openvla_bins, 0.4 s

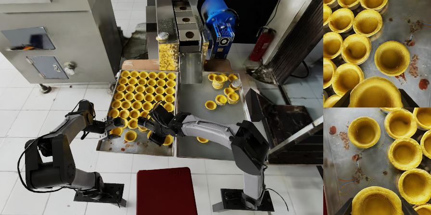R -42 136 822, -46 34 82, 34 -79 52, 60. L -222 118 846, 60 25 76, 17 89 -43, 60. Camera 814, -1 -57 -82

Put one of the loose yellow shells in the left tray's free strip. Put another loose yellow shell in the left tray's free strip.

128 129 128 127 128 129 162 128 128 128 128 128 128 163
